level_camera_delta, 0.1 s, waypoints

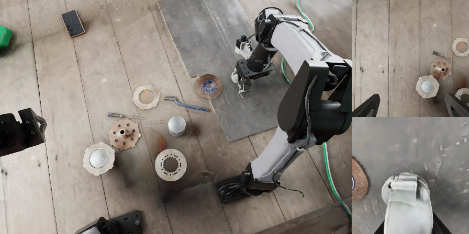R 254 637 345, -1 100 -3, 95 2 31, 47. L -327 398 97, -14 89 43, 95 0 31, 92. Camera 688, 0 95 30, 100 0 0

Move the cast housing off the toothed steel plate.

R508519506501498499495 L500500500
